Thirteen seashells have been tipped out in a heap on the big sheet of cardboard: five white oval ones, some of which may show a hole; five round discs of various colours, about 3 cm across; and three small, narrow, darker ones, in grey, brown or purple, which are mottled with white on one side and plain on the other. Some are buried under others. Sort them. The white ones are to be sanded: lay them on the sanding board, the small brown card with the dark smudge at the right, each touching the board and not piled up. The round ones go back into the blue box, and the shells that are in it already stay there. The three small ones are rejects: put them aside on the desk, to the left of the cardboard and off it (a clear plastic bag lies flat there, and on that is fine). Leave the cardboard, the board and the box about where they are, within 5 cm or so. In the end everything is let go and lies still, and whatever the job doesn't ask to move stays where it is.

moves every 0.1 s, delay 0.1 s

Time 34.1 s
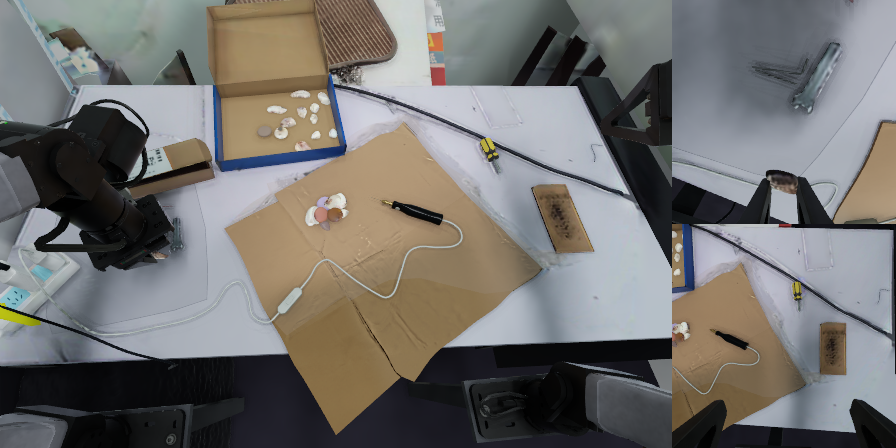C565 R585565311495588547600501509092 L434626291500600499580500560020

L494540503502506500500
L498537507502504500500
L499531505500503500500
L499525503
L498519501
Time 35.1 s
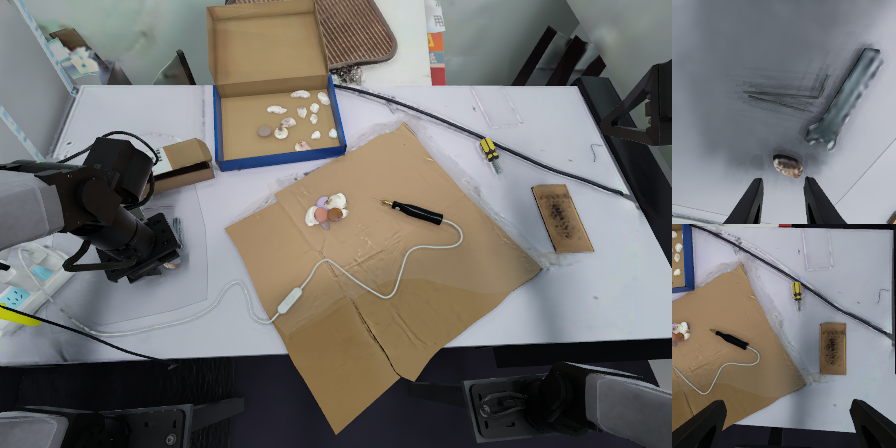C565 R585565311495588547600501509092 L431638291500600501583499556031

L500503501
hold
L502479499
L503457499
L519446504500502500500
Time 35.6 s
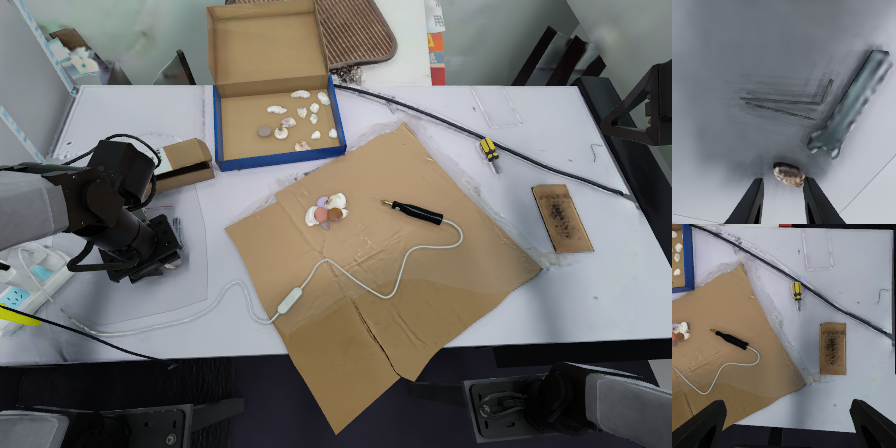C565 R585565311495588547600501509092 L431638292500600500583500556031

L535442509501503500500
L545460505499503500500
L545477500496501500500
L540490499495498501500
L540495501495497501500
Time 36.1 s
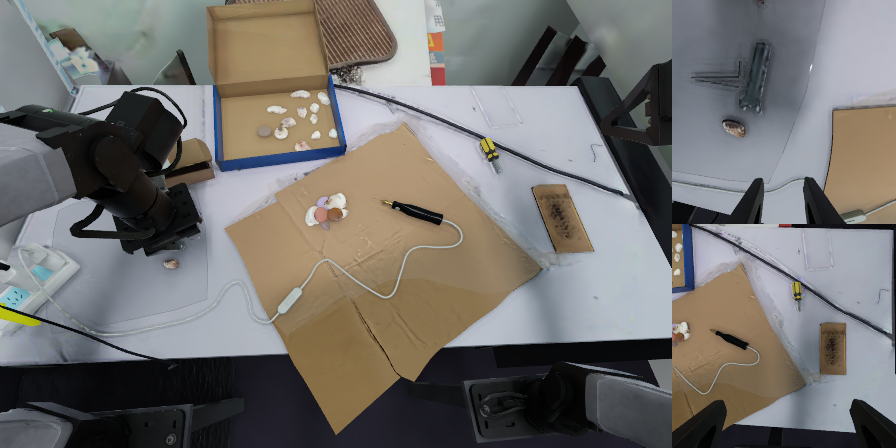C565 R585565311495588547600501509092 L445624298502600504588497548031

L542494505497497501500
L541492507498497500500
L541492508498497500500
L541492507498497501500
L541493506498498501500
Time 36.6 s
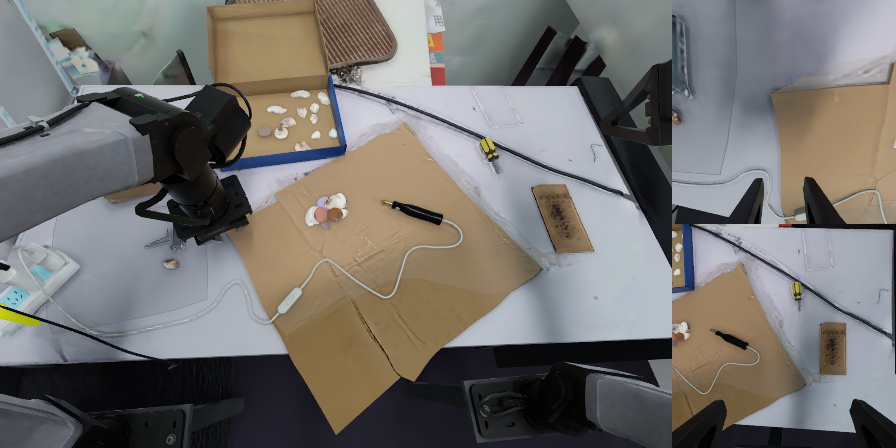C565 R585565311495588547600501509092 L462624302502600503589497546031

L541493505498498501500
L540493505497498501500
L540493506497498501500
L541494505497499502500
L542494503497499502500
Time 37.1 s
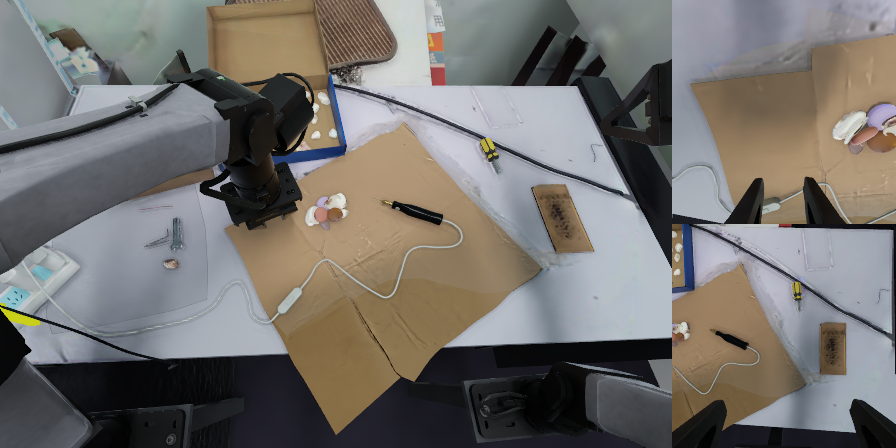C565 R585565311495588547600501509092 L479624309503600503590496543031

L539495502497499502500
L534500500497499502500
L528504499496499503500
L523507497496498503500
L519506497496498503500
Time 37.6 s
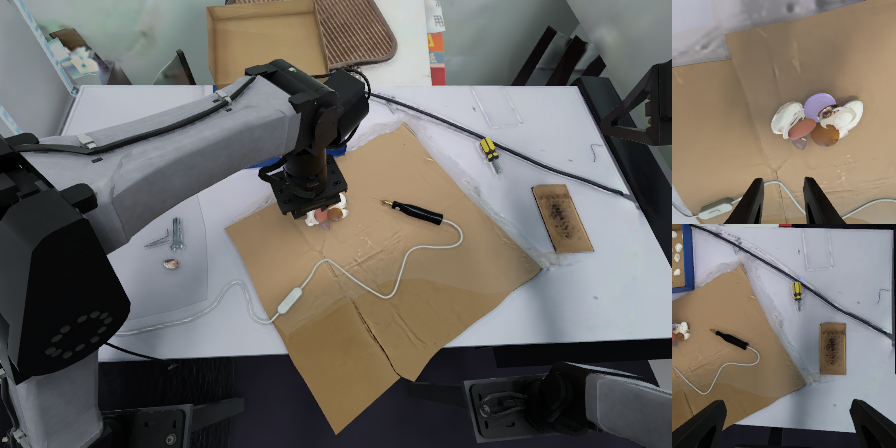C565 R585565311495588547600501509092 L495625313503600503592496540031

L513503495497498502500
L507503494497498502500
L503504493498498502500
L503506493498498502500
L503508493498498502500
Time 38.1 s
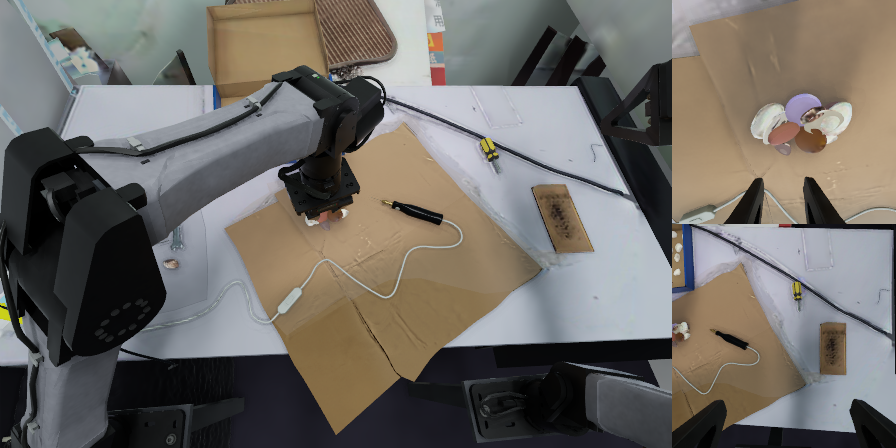C565 R585565311495588547600501509092 L499628314502600502592497540031

L503511493498498502500
L502513493498498502500
L502513494
L503510495
L504507495
L504505495
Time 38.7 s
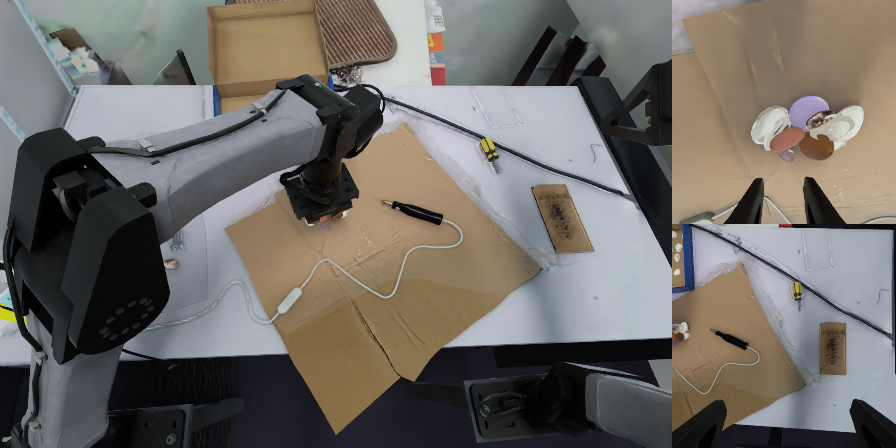C565 R585565311495588547600501509092 L499631314501600501592498540031

L503505495
L503504494
L503504494
L502504495
L501503497
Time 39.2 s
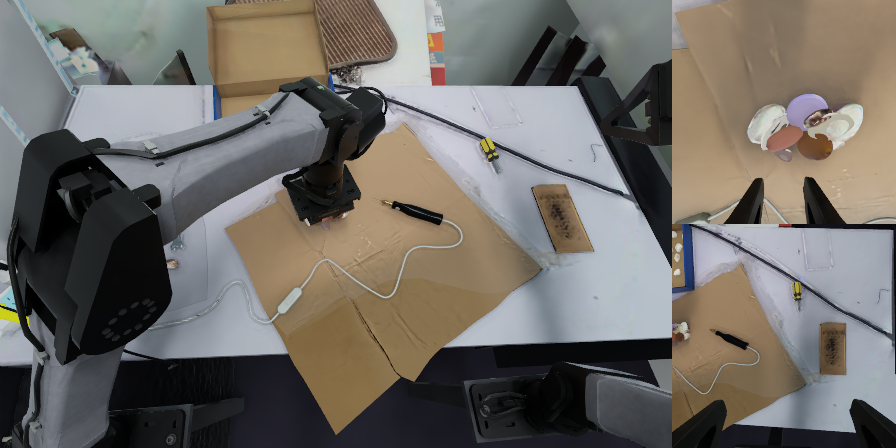C565 R585565311495588547600501509092 L500632313501600501591498541031

L499501499
hold
L498499500
L499499500
L499499500
L499498500
L499499500
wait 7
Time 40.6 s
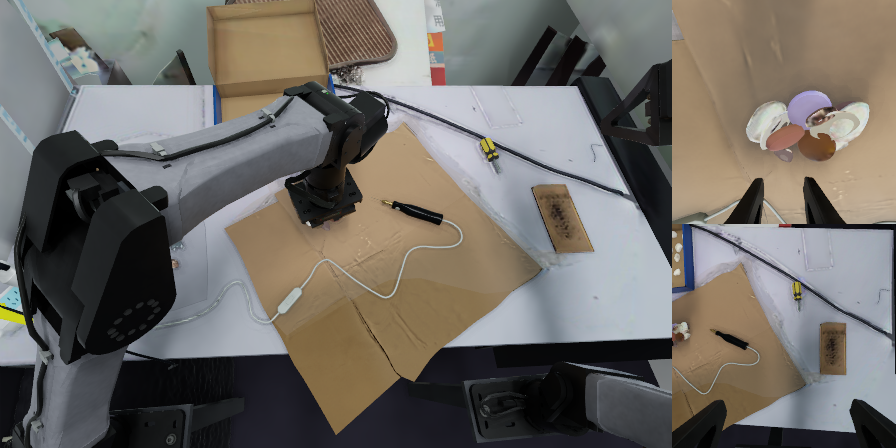C565 R585565311495588547600501509092 L500633312501600500591499542031

hold
L500505498500508500500
L501512496501516500500
L501511496501515500500
L502509498501512499500
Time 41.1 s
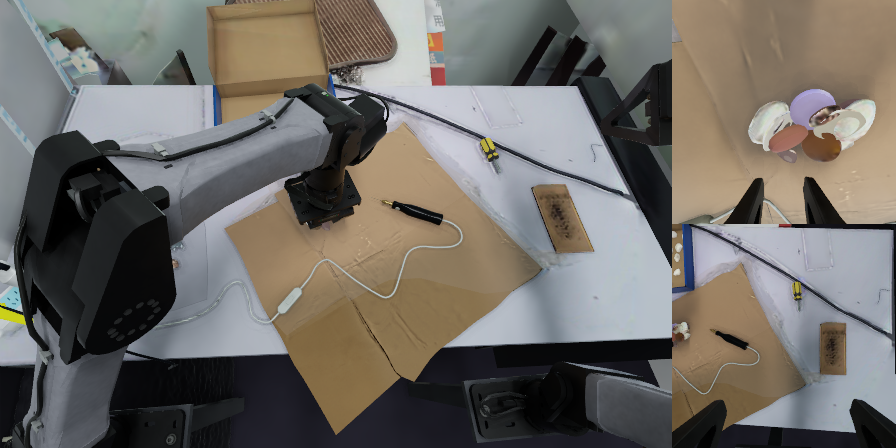C565 R585565311495588547600501509092 L499634311499600499593501537031

L506503502502508497500
L506501503503505497500
L506501503502504497500
L505502502502503498500
L505506502502502498500
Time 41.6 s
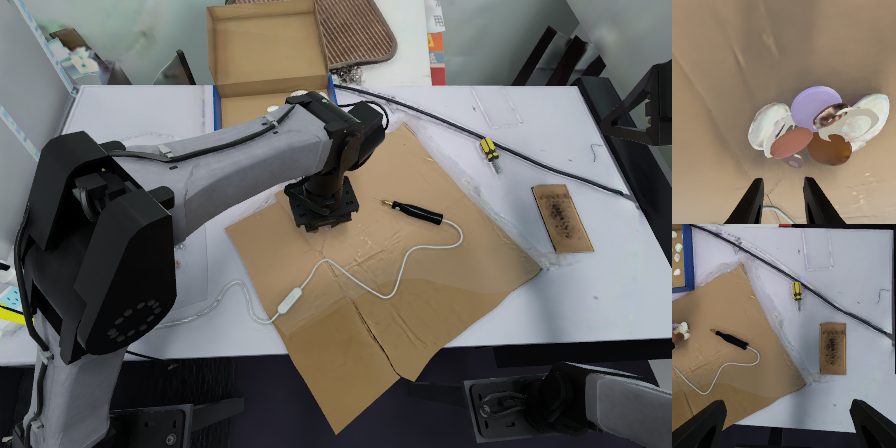C565 R585565311495588547600501509092 L499635311499600499595501530031

L503511501
L502511500
L503508501
L502505504
L501503506
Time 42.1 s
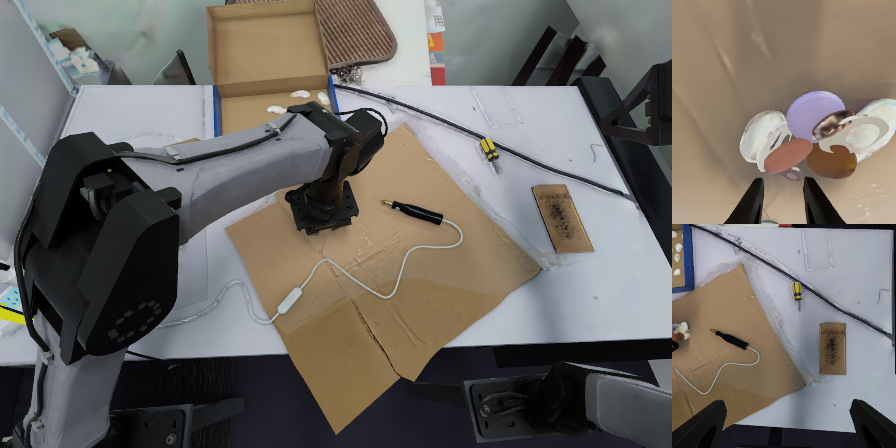C565 R585565311495588547600501509092 L499638311500600500596500529031

L500503505
L500503504
L500506504
L500509504
L500508504500500500495
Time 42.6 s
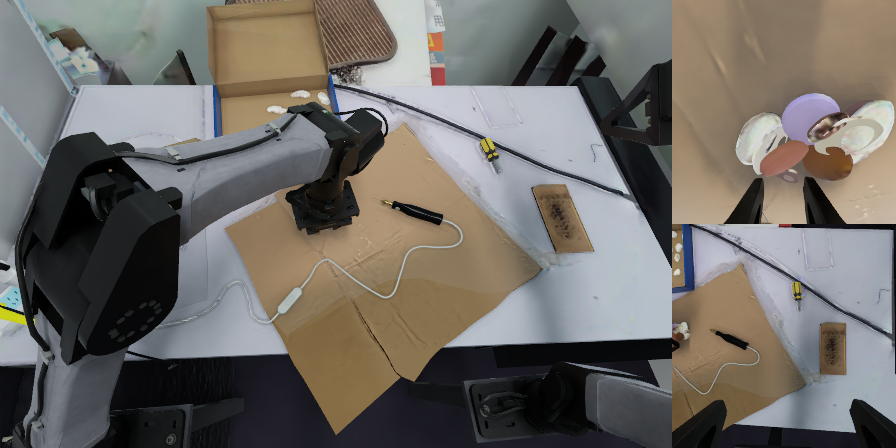C565 R585565311495588547600501509092 L499639311501600500596499528031

L500507503500500500495
L499506502499499500495
L498505502499499500495
L498505502499499500495
L499505501499499500495
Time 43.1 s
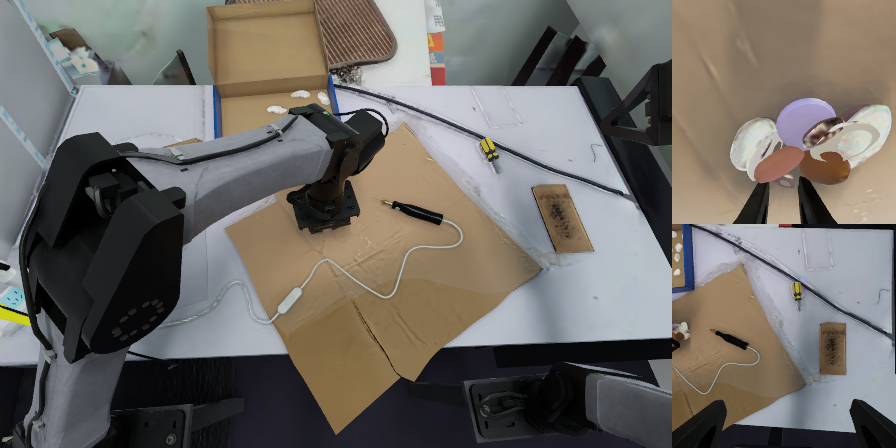C565 R585565311495588547600501509092 L500639312501600501596499528022

L499504501499499500495
L499504500499500500495
L499504500499500501495
L498504499499500501495
L498504499499500501495
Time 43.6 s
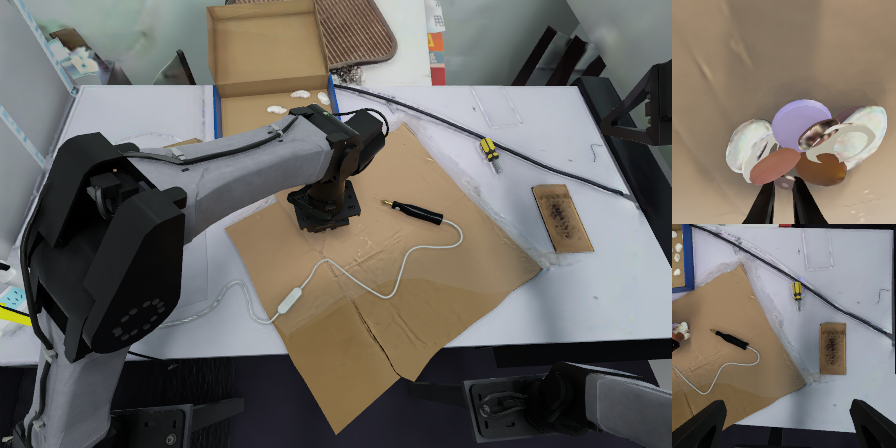C565 R585565311495588547600501509092 L500640312502600501596498528015

L498504499499500501495
L498504499499500501495
L498497499499500501508
L498491499
L494471497
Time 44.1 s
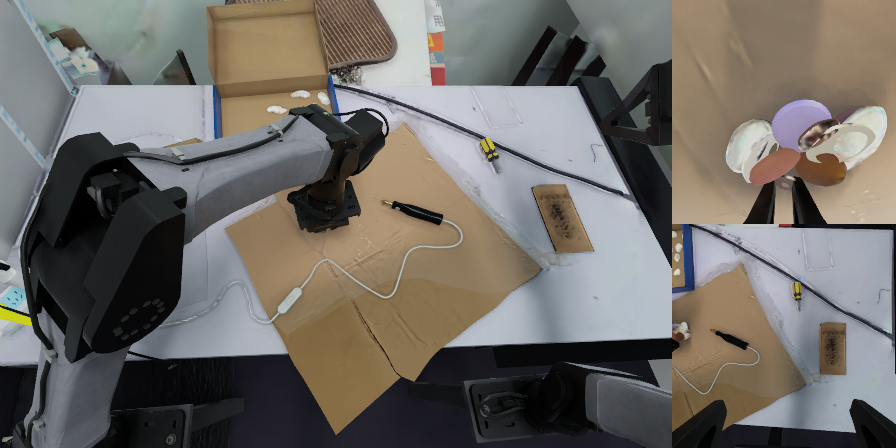C565 R585565311495588547600501509092 L500640312502600501596498528014

L491451495
L479448489
L470450485
L464454481
L472459486503500498500
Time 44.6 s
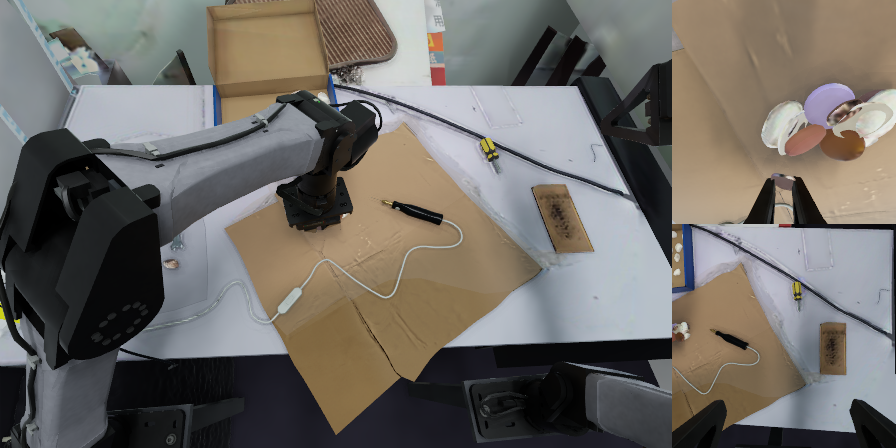C565 R585565311495588547600501509092 L494634309499600497596502528014

L479466489503500497500
L482472490503501497500
L481474489503500497500
L485472493505500496500
L490471496506500495500
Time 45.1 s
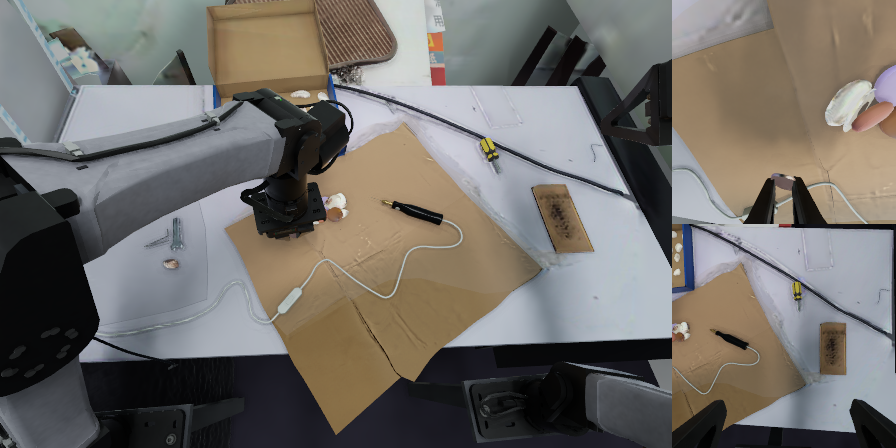C565 R585565311495588547600501509092 L485630303497600495596505528014

L494472498506501495500
L495474500506501495500
L494476500506500495500
L493476499506500495500
L495475499506500495500
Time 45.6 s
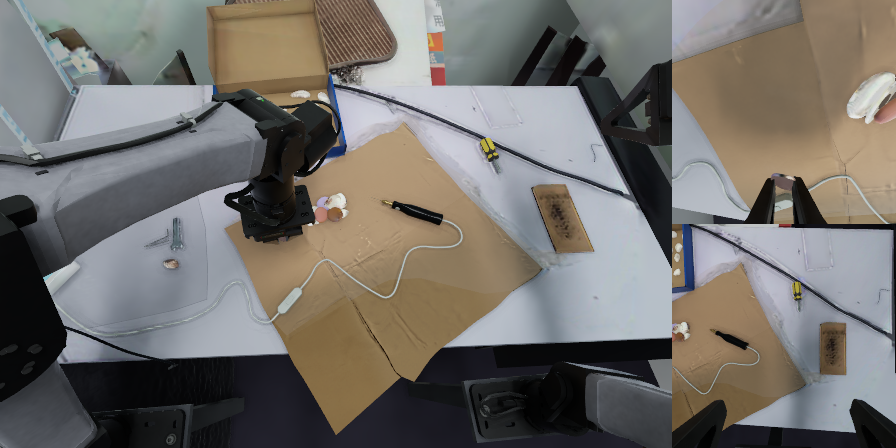C565 R585565311495588547600501509092 L481629301496600494596505528014

L498475501507500495500
L501476503507500495500
L501477503506500495500
L502477503506500495500
L502477503506500495500
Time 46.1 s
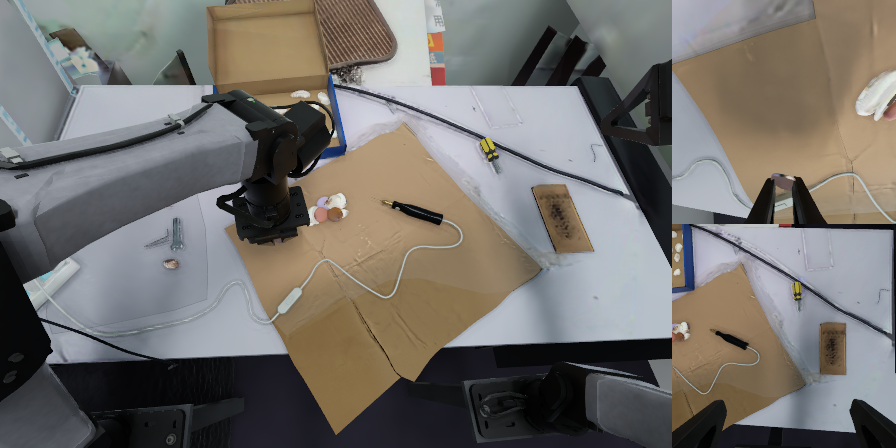C565 R585565311495588547600501509092 L480628301497600495596505528014

L502479503506500495500
L501485502504500497500
L501493501
hold
hold
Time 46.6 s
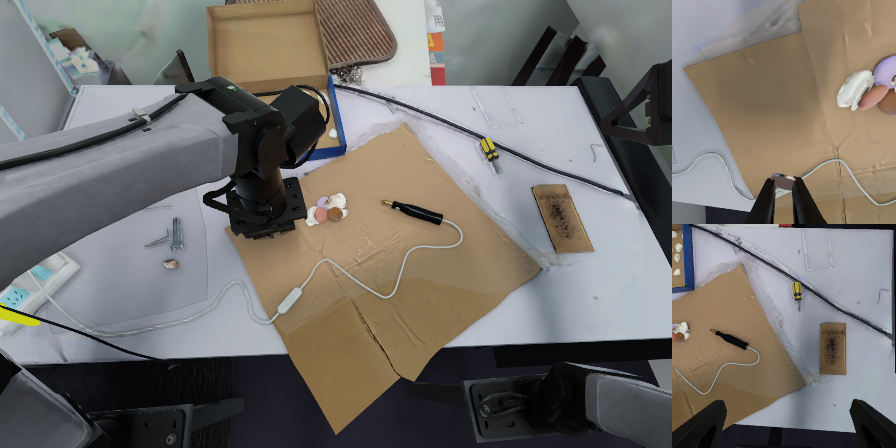C565 R585565311495588547600501509092 L480622302501600500596499528014

hold
L487502493500508500500
L474503487500515500500
L464502482500521500500
L464498484502524499500
L467498485503526498500
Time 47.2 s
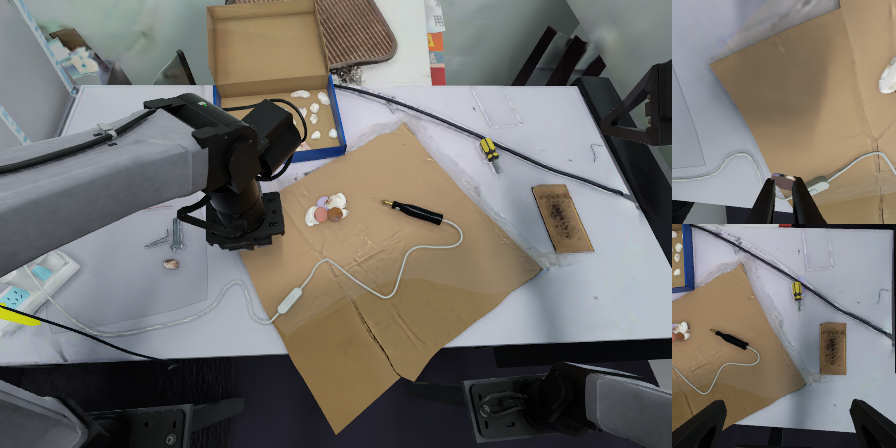C565 R585565311495588547600501509092 L471624296499600498599501517014

L466500485502527499500
L466502485502528499500
L465502485502528499500
L465502484502529499500
L466502485502529499500
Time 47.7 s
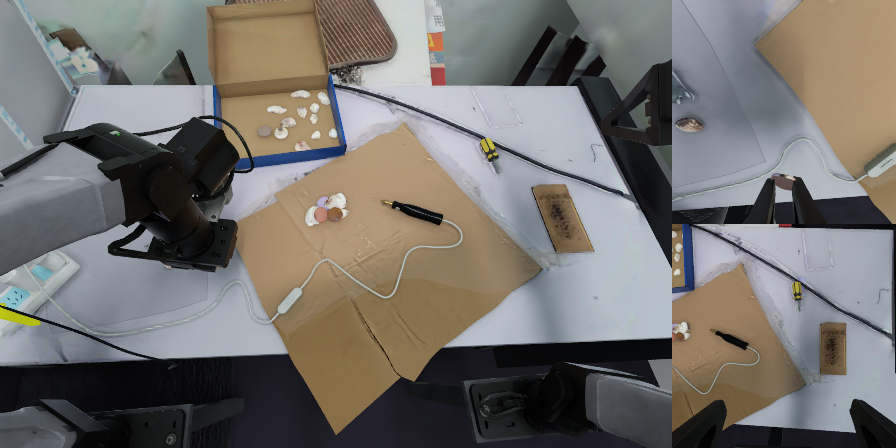C565 R585565311495588547600501509092 L455624288500600499599500487014

L468508486502529499500
L470515486501529500500
L479527491501527500500
L488535497502525500500
L496534503503518499500
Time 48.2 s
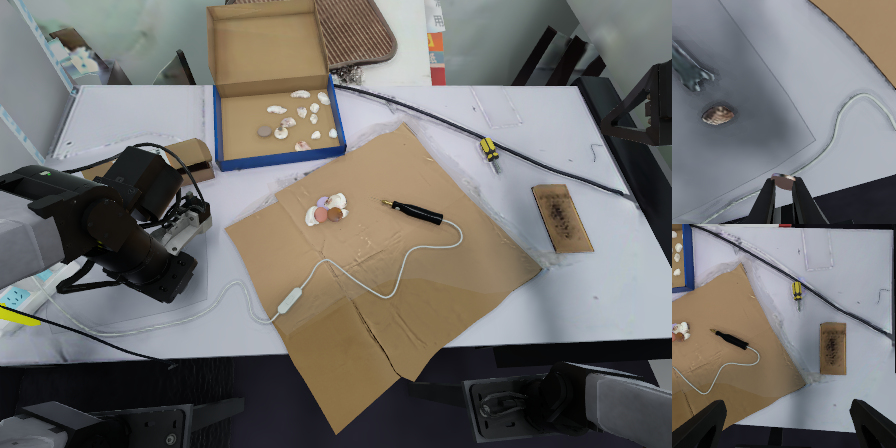C565 R585565311495588547600501509092 L442630280500600498591499458014

L500530508503512499500
L502520510503506499500
L502513508502503499500
L502507505
L501506502
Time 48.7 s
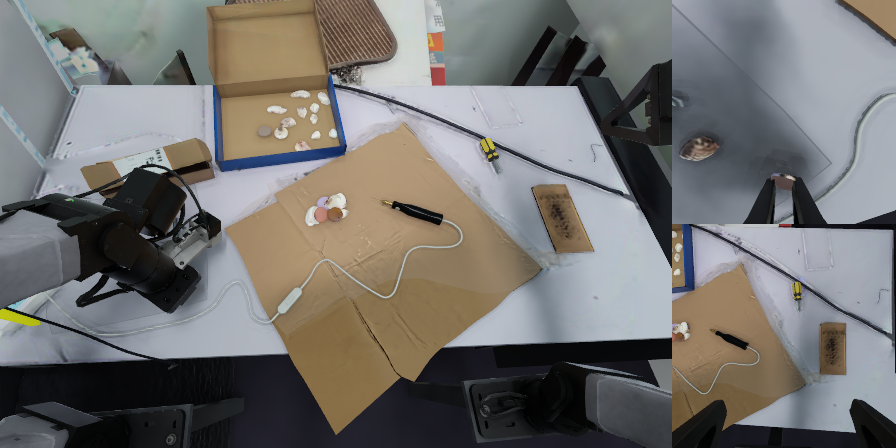C565 R585565311495588547600501509092 L441638281501600501585500447014

L500506500498501500514
L500506499498500501510
L500505498498500501505
L500503499
hold
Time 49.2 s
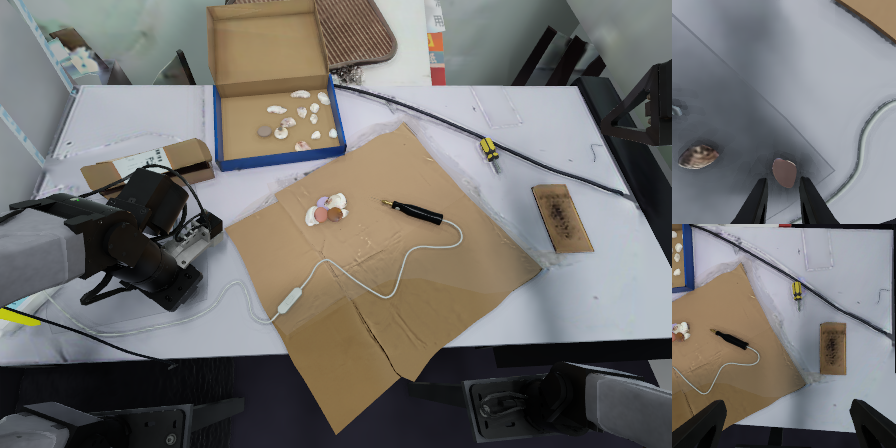C565 R585565311495588547600501509092 L441639281501600501585500447025

hold
L501479499499502500500
L502458500499504500500
L515447509500511500516
L527443517501518500516
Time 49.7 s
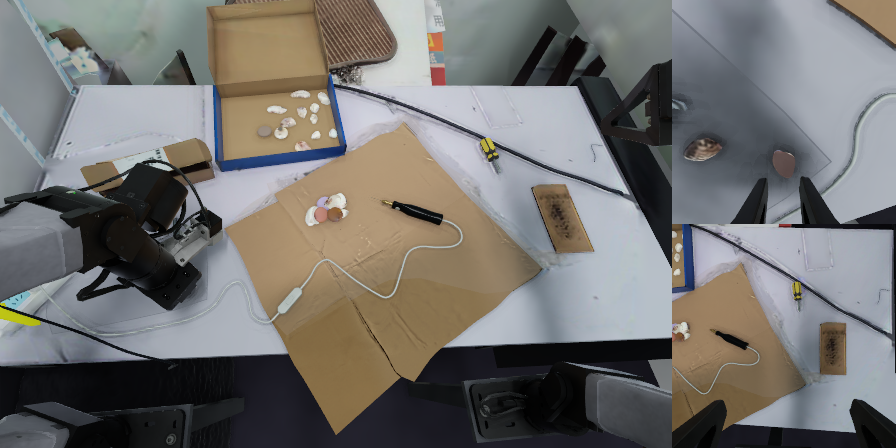C565 R585565311495588547600501509092 L442635282501600500584500445028

L535461516499521500509
L535480512496520502500
L529494508494517503500
L530495511496516502500
L533492516498517501500
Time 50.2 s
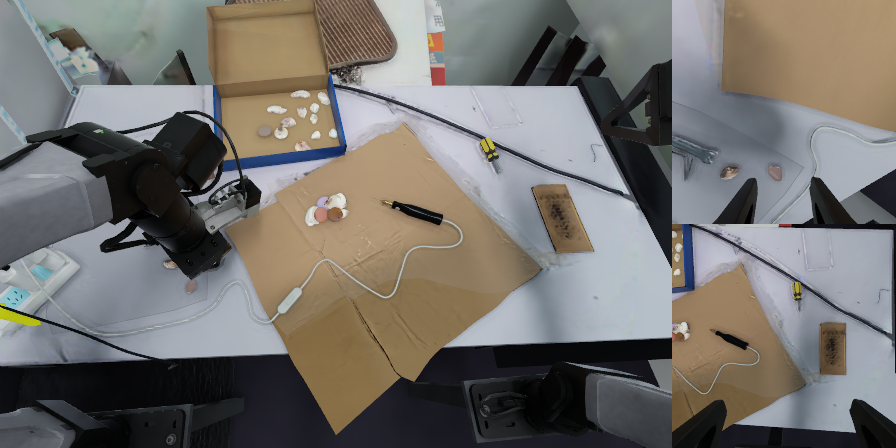C565 R585565311495588547600501509092 L455625292501600502569500428040

L533491518499516501500
L534492518499517501500
L534493518498517501500
L533493517498517501500
L534493517498517501500
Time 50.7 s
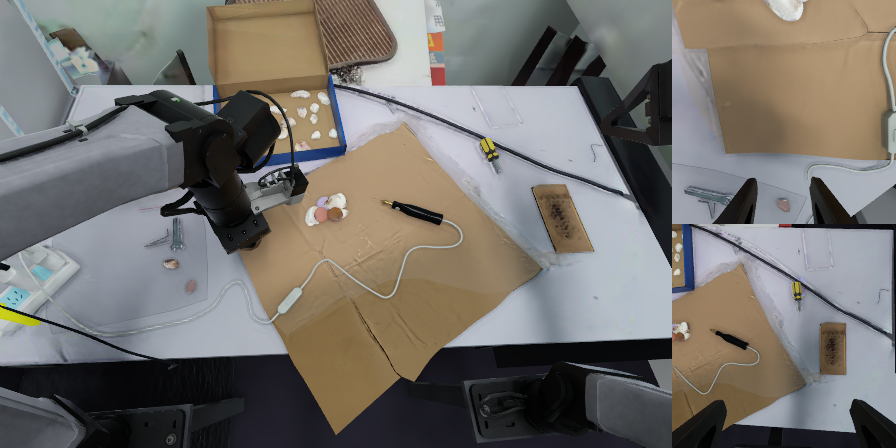C565 R585565311495588547600501509092 L469624301502600502553501415040

L534493516498518502500
L532493514498517502500
L532494514498518502500
L532494514497518502500
L530494513497517502500
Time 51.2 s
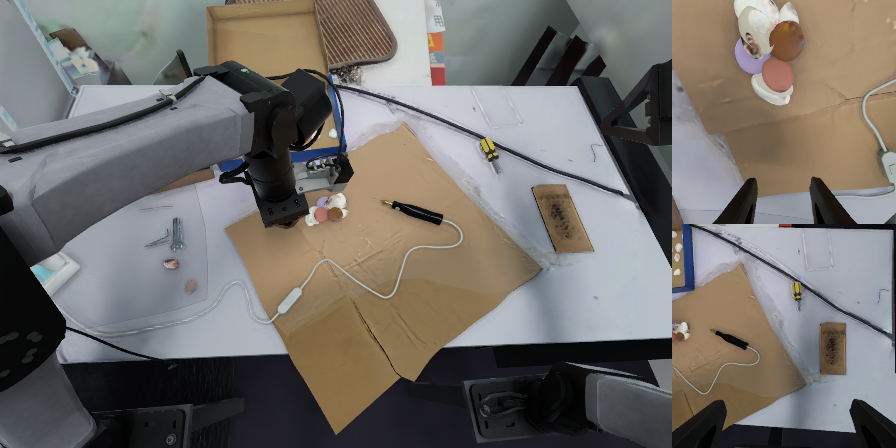C565 R585565311495588547600501509092 L484624311502600503534502406040

L527501511497517503500
L521506505497516504500
L517508503497514504500
L514507501497513503500
L509503500497510502500
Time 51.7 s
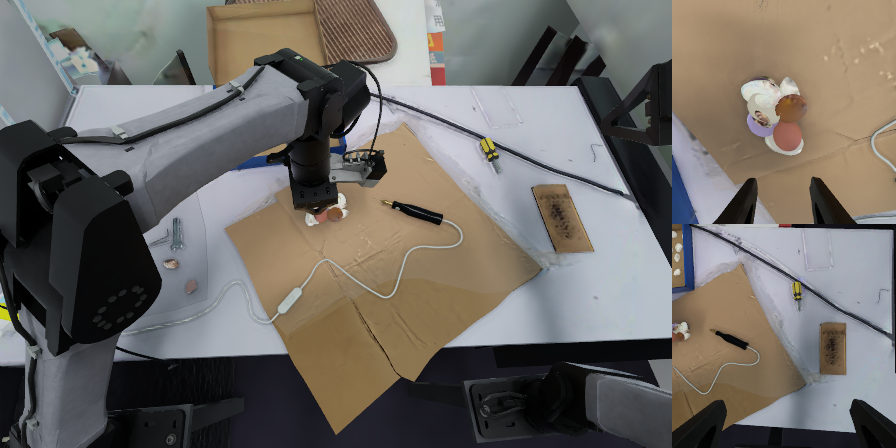C565 R585565311495588547600501509092 L495627318502600502517502401040

L505503498498507502500
L501505496498504502500
L500507495498503502500
L500509495498502502500
L500512495498502502500
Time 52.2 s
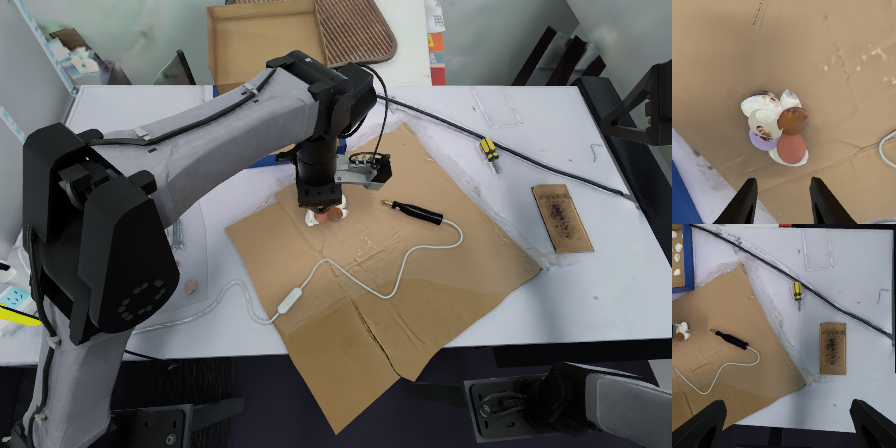C565 R585565311495588547600501509092 L497628319502600502511501401040

L501514496498502502500
L502514497
L502511497
L502508497
L503505497
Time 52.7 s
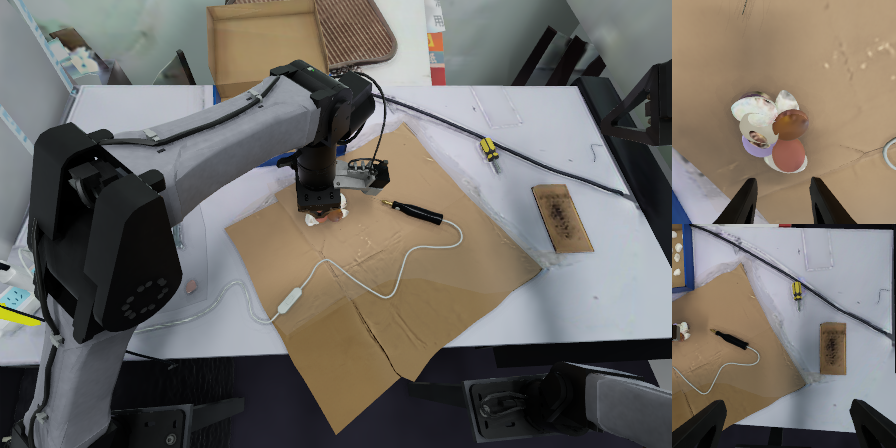C565 R585565311495588547600501509092 L496631319501600500511500401040

L503504497
L502504497
L502504497
L502504498
L501503499
hold
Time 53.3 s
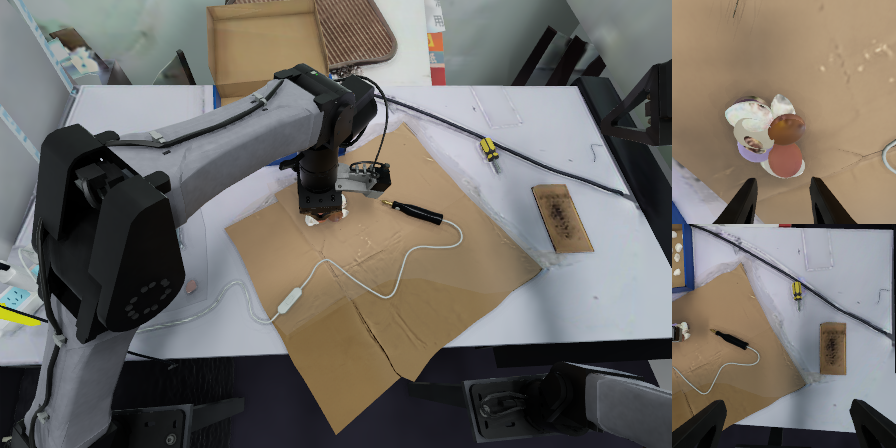C565 R585565311495588547600501509092 L497632318500600500510500401040

hold
L500497501
L500497501
L500497501
L500498501
L500498501
L500498500
L500498501
L500498501
L500498500
L500498500
L500498501
L500498500
L500498501
L500498500
L500498500
L501503500507500500500
L502509500513500500500
L502507500512499500500
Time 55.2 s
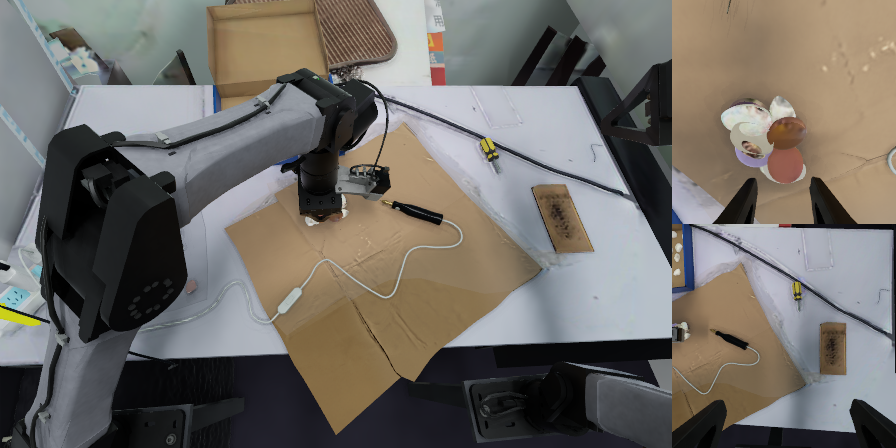C565 R585565311495588547600501509092 L496635317499600501509501400040

L507496505510499498500
L509488511509498495500
L505487509507497496500
L503487506505497497500
L502488504504497497500
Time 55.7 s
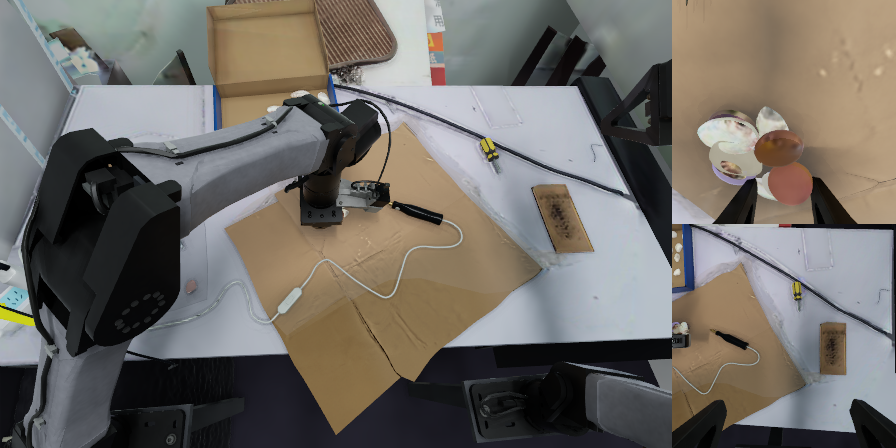C565 R585565311495588547600501509092 L497638317497600507507507401040

L501496502503498498500
L500505500
L499511499
L500513499
L501509500
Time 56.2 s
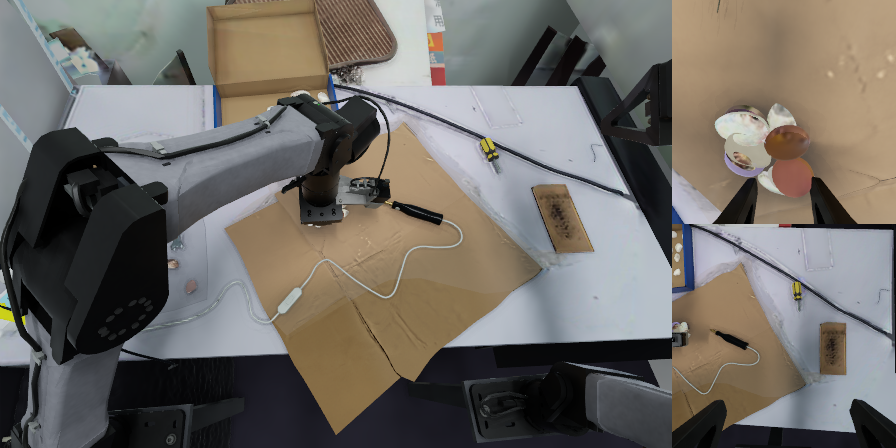C565 R585565311495588547600501509092 L497637318499599510509510401040

L501507500
L500507499499500500495
L499507498499500501495
L499507498499500501495
L499507498498500501495
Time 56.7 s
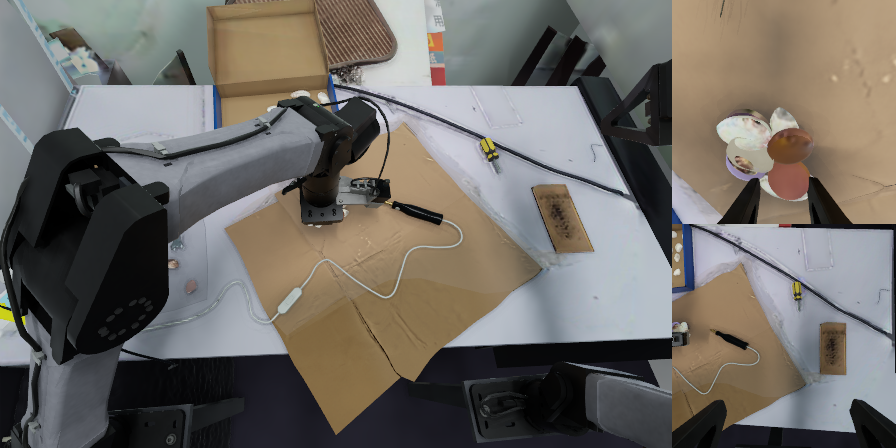C565 R585565311495588547600501509092 L497637318500599511509511401036

L499506498498500501495
L499506498499500501495
L500506499499500501495
L500505499499500501495
L500505498499500501495
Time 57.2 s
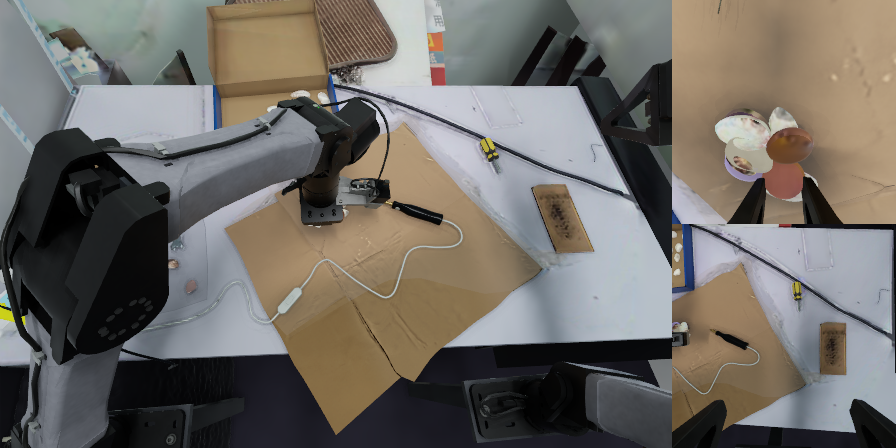C565 R585565311495588547600501509092 L497637318500599511509511401027

L500505499499500500495
L500505499499500500495
L500505499499500501495
L499505498499500501495
L499505498498500501495
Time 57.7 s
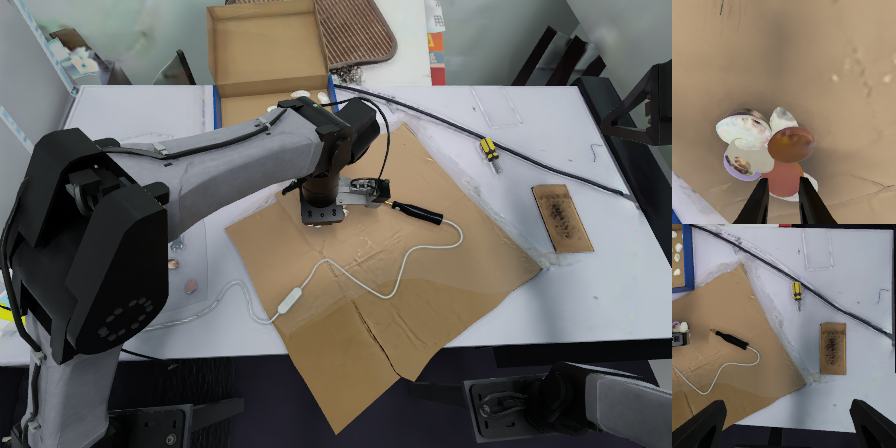C565 R585565311495588547600501509092 L497637318500599511510511401022

L499505498498500501495
L499506498498500501495
L499506498498500501495
L499506498498500501495
L499506498498500501495
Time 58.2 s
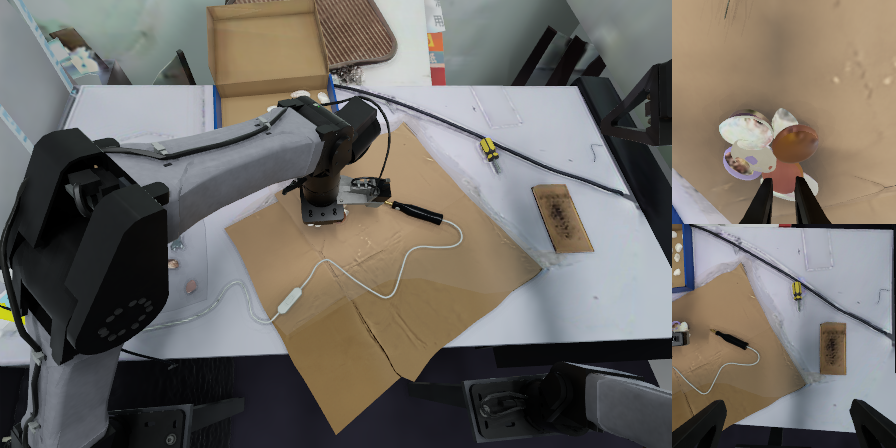C565 R585565311495588547600501509092 L497637318500599512510512401017

L498506498498500501495
L498506498498500501495
L498506498498500501495
L498506498498500501495
L498506498498500501495
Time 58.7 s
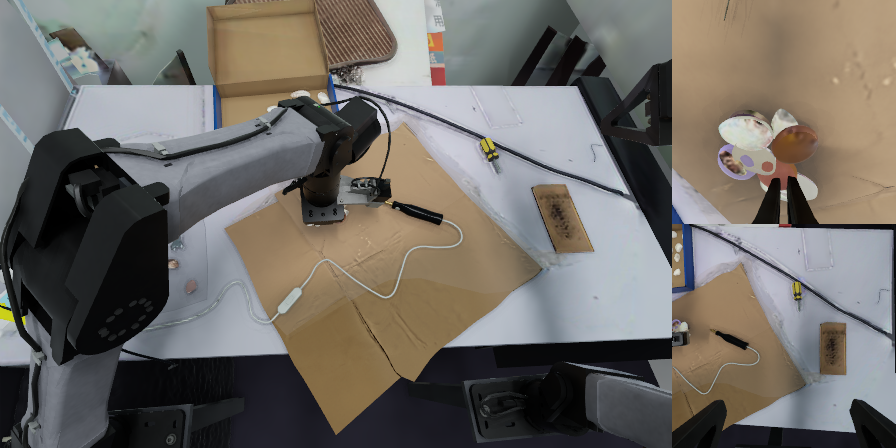C565 R585565311495588547600501509092 L498637318500599512510512401005

L498505498
L499503499
L499503499
L499503498
L499498498
L499493498
L497472501
L495452503
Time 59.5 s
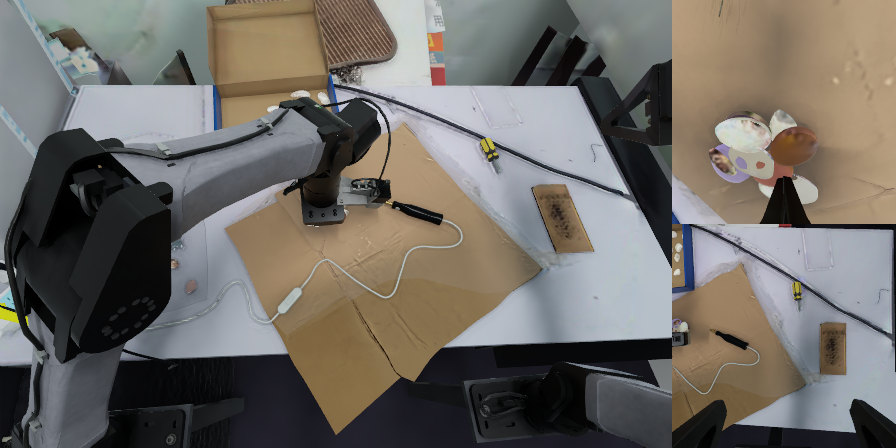C565 R585565311495588547600501509092 L497637318499599511510511401000

L485442516
L474442527
L472462520
L478482506497502502500
L489494491496504503500
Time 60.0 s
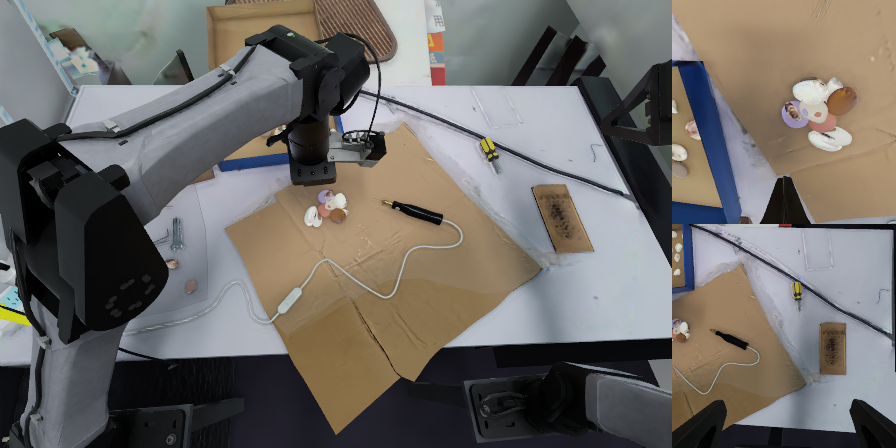C565 R585565311495588547600501509092 L492621328500599514514514402000

L499494489497505501500
L501493491498504500500
L501493493499504500500
L502493494499503500500
L502493496
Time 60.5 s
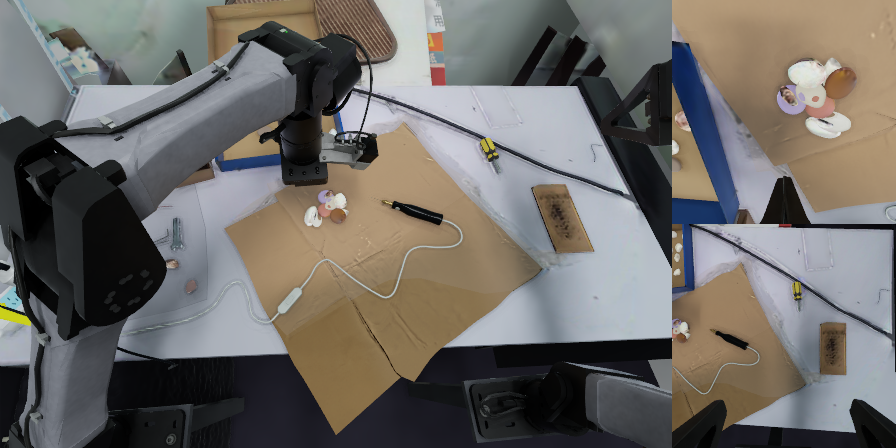C565 R585565311495588547600501509092 L490622327498599510511510401000

L502493498
L501493501
L501493502
L502493503
L501493503
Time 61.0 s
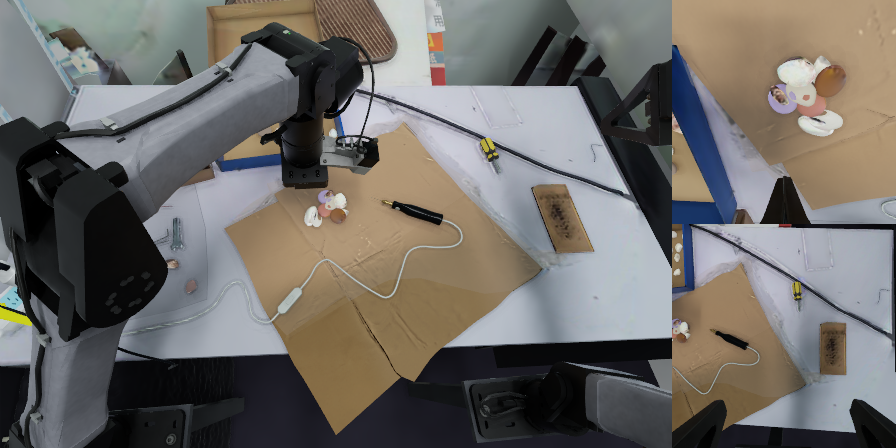C565 R585565311495588547600501509092 L490622325497600509509509401000

L501493503
L501494502
L500495502
L500496501
L500496501
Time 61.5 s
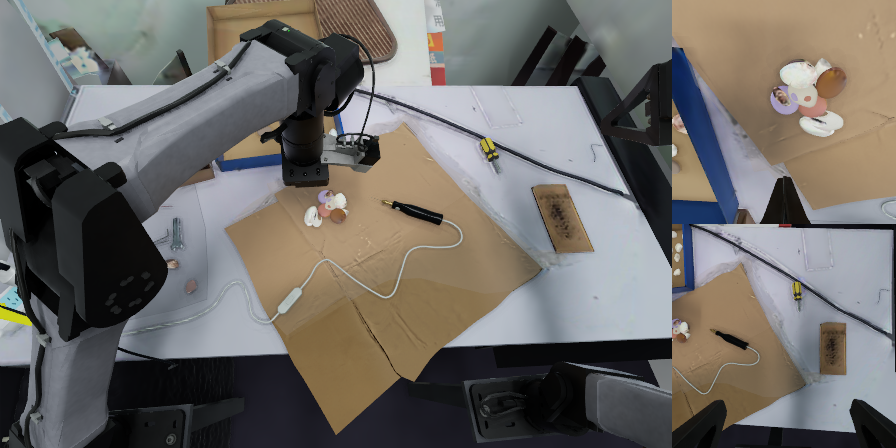C565 R585565311495588547600501509092 L491621326498600509509509401000

L500497501
L500497501
L500497501
L500497500
L500497500
L500498500
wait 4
L502503498500492499540
L505504497499484498540
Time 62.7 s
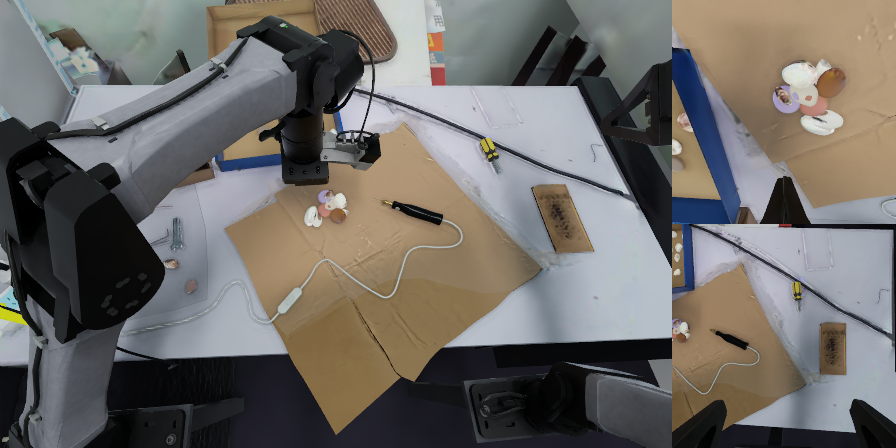C565 R585565311495588547600501509092 L491620326499599510510510401008

L507505495499477497525
L509506493498473497500
L511507492498472497500
L511508492497471497500
L510509492497471497500
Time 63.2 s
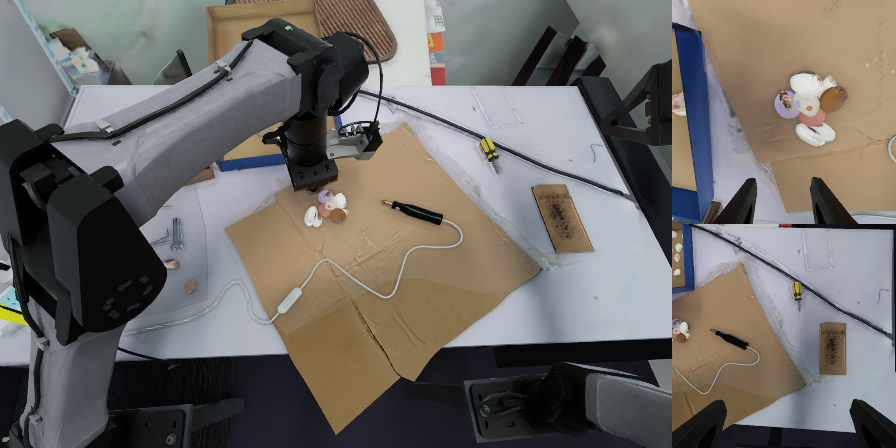C565 R585565311495588547600501509092 L493620324500600510536509407041

L510510492497470498500
L510512492497470498500
L510513492496470499500
L510514492496470499500
L510515493496470499500
